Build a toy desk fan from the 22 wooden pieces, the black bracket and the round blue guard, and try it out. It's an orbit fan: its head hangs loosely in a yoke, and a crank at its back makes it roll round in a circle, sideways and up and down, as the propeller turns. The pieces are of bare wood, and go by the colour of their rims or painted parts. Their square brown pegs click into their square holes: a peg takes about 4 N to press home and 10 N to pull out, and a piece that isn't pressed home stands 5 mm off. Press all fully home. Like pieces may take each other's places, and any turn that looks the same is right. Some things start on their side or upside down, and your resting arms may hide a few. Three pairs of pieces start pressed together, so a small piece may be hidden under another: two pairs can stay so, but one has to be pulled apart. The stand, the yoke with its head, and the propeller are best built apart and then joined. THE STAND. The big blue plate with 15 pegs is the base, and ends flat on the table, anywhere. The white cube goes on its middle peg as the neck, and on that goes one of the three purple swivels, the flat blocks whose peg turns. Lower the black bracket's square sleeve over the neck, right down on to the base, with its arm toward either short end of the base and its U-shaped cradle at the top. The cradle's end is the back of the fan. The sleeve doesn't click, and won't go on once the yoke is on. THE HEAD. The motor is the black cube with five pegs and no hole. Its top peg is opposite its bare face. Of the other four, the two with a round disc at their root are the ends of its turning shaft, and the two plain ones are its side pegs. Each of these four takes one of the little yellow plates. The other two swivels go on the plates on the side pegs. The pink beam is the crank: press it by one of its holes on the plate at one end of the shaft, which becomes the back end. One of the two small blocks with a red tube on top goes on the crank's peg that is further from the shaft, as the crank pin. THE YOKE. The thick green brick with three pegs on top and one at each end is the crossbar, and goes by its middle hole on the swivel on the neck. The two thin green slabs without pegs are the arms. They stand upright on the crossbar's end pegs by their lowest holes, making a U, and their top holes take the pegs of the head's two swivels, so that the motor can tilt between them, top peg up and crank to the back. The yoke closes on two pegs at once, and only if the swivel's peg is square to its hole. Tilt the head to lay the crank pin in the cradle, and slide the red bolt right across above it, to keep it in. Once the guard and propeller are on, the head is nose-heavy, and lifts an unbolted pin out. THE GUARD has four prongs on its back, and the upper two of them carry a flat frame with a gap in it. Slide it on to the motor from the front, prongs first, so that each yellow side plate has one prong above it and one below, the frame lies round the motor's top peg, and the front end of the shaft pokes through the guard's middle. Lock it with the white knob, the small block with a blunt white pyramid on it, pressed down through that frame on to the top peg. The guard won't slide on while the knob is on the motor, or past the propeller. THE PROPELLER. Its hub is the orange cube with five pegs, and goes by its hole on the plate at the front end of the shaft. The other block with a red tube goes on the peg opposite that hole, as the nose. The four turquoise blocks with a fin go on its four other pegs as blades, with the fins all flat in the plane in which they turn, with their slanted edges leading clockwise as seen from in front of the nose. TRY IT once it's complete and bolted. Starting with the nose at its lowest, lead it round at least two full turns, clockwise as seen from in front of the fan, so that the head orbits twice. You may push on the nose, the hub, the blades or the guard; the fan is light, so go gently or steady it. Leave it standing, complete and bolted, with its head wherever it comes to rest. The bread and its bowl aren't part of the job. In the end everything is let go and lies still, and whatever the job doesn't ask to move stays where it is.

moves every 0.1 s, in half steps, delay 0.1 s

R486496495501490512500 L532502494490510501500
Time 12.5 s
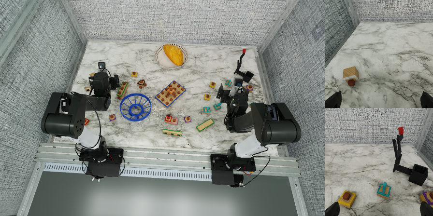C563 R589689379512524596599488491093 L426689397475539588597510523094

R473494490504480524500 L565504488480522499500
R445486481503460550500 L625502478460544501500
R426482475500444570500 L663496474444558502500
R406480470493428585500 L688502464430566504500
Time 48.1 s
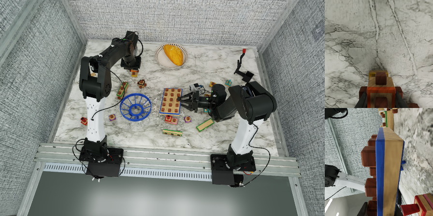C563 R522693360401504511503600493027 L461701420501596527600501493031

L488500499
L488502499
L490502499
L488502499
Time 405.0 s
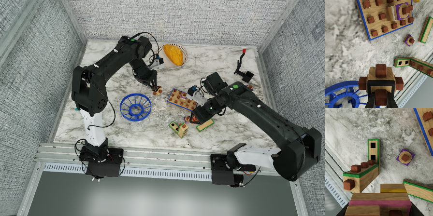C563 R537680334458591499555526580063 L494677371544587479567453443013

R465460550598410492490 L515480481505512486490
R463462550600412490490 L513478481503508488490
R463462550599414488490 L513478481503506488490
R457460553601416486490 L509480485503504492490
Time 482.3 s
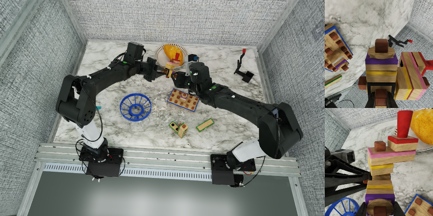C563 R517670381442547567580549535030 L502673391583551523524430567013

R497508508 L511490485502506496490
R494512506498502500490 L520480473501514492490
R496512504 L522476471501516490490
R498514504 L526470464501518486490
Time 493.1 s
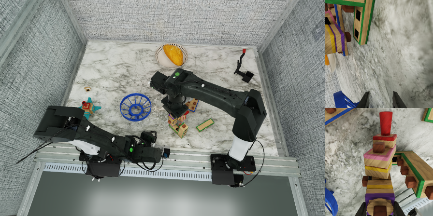C563 R514683336493600500570505429030 L493708319537561570477579443027

R498500504
R498500504
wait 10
R504502496
R510504493
R510504493500498500490
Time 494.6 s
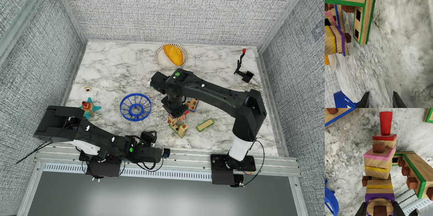C563 R514683336493600501570506429030 L493708319537561570477579443027

R506504496
R502506500
R500510500
R500512500
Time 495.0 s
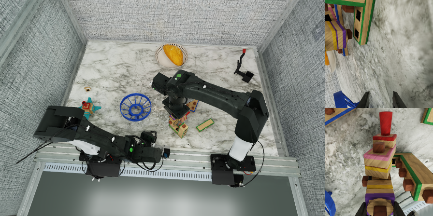C563 R516684335493600501571506430030 L493708319537561570477579443027

R500510502
R498508502
R498504502
hold
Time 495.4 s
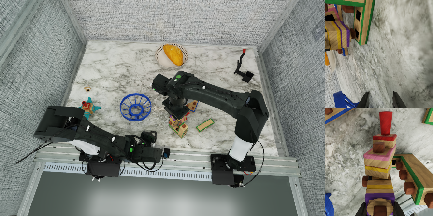C563 R515685336492600501571506430030 L493708319537561570477579443027

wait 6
R502506500
R504508500
R504508500
R502506500
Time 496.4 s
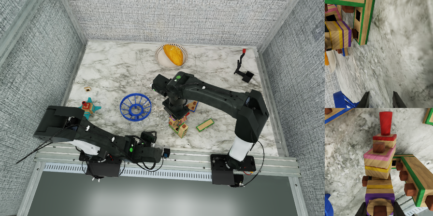C563 R516686335493600500571505430030 L493708319537561570478579443027

R500504502
R500506502
R500506502
R500508502
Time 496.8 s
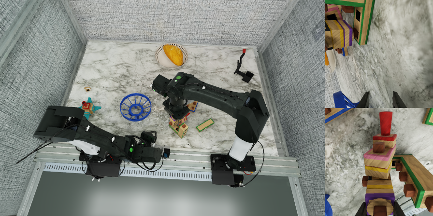C563 R516686335493600501571506430030 L493708319537561570478579443027

R500508502
R498508502
R498508502
R498508502
R498508502
R500508500
R500508500
R500508500
R500508500
R500508500
R498500502
R496492504
R496492504
R494492504
R494494504
R494496504
R494498504
R494500504
R494500504
R494502504
R494504504
R494504504
R494506504
R494508504
R496508502
R496508502
R496508502
R496508502
R496508502
R496508502
R498508502
R498508502
R496500504
R494490504
R494490504
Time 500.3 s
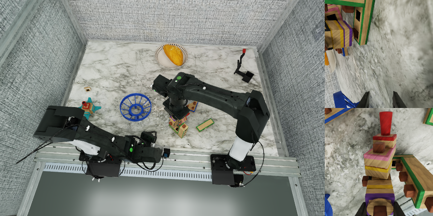C563 R516686335492600501571506430030 L493708319537561570478579443027

R494492504
R496492502
R498488502
R498488502
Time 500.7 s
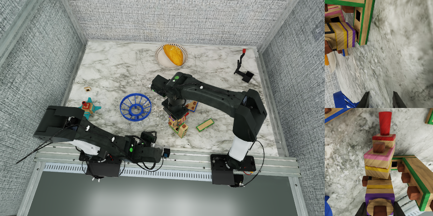C563 R515687336493600500571505430030 L493708319537561570478579443027

R498490502
R498492502
R498492502
R498494502
R500496500
R500498500
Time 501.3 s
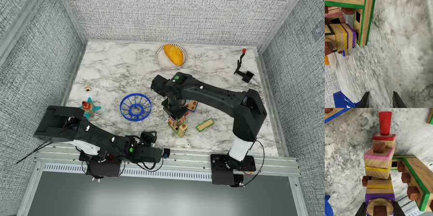C563 R515687336493600501571506430030 L493708319537561570478579443027

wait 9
R500498500
R500502500
R502506500
R502512500
R504516498500500498490
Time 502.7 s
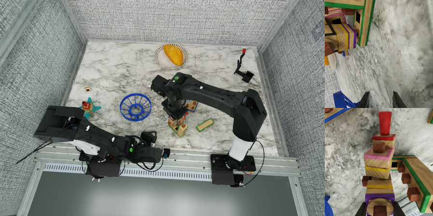C563 R515688336493600501571506430030 L493708319537561570478579443027

R506520496498500494490
R510522495495500492490
R512526495495500490490
R514530493493500490490
R512530493493500490490
R512530493493500490490
R512530493493500490490
R512530493493500490490
R508516495498500494490
R502504500500500498490
R502504500
R502504500
R502506500
R502506500
R502504500
R502504500
R502504500
R504506500
R502502502
R500498502502500500490
R500498500502500500516
R500498502502500500516
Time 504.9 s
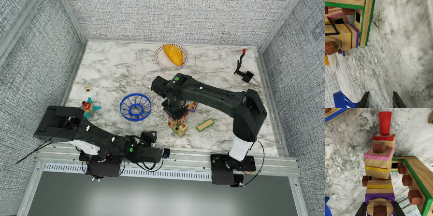C563 R515689336493600501571506430030 L493708319537561570478579443027

R500498502502500500514
hold
hold
hold
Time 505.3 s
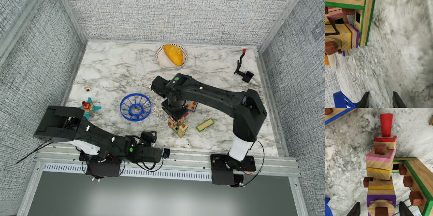C563 R515689337493600502571506430045 L493708319537561570478579443027

R502484498
R502470498
R532452498498506500500
R560436500500510502500
R610476497500518502508
R646522493502522502508
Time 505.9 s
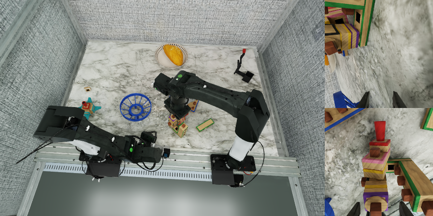C563 R522684337492600503568507427048 L493708319537561570478579443027

R661572486500522498505
R644592497502518502500
R603580511508510505500
R573562519511504509500
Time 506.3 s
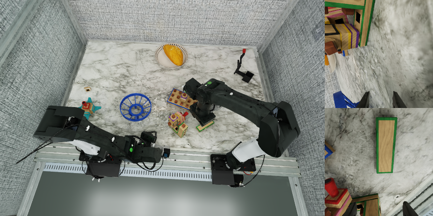C563 R548696333498600498556500417053 L493708319537561570478579443027

R530530526513496509500
R504508524513492509500
R489496521510492507500
R493494512508496505500
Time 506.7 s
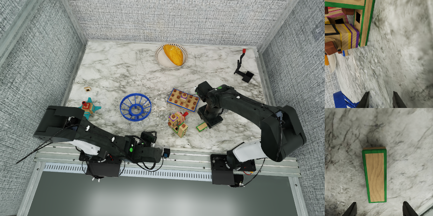C563 R555703335495600502555504417053 L493708319537561570478579443027

R494494506504496504500
R496494504
R496494502
R498496502
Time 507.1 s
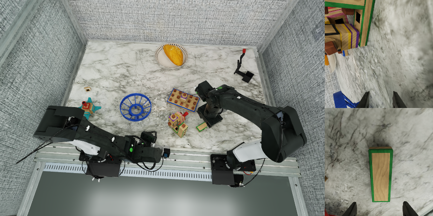C563 R555702335494600503556506418053 L493708319537561570478579443027

R498496500
hold
hold
hold
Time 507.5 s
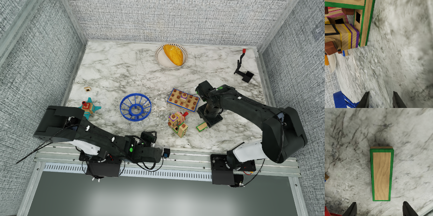C563 R555702336494600504557506418053 L493708319537561570478579443027

hold
R500510500
R502520502
R506542502
R512560499
R512564501
R508556505
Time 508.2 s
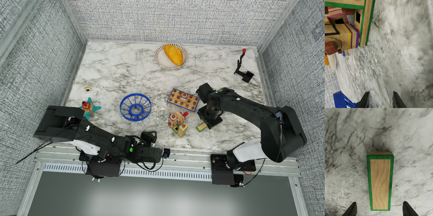C563 R557709335494600503556506418053 L493708319537561570478579443027

R503540508
R501528508
R500520504
R502516500
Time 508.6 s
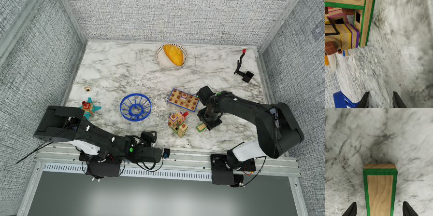C563 R557712336493600505557507418053 L493708319537561570478579443027

R504514496
R504514494
R504512494496500498460
R505512492496500498460
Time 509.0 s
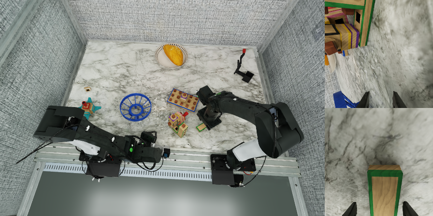C563 R557713337493600505557508418034 L493708319537561570478579443027

R504510494498500498467
R504510494498500498471
R506510494498500498471
R505510492496500498471
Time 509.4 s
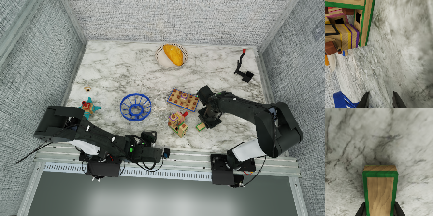C563 R557713337493600505557508418031 L493708319537561570478579443027

R505510492
R505510492
R505498492 L500494500499494490500
R505484492 L502488500499488482500
R497436492498494498490 L504474500499474458500
R489388491498486498490 L506462502500460438500
R468350496502454500490 L506450504497450416500
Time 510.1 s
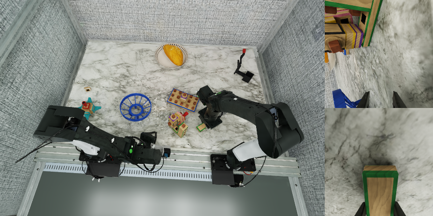C563 R557709336494600504558507418031 L494707317539558571488580441027

R457344487500426498490 L505444508496444402500
R454368469494406492490 L503442510493442392500
R460388462489396489490 L501440512491444388500
R460408462489392489490 L497446512492454404500
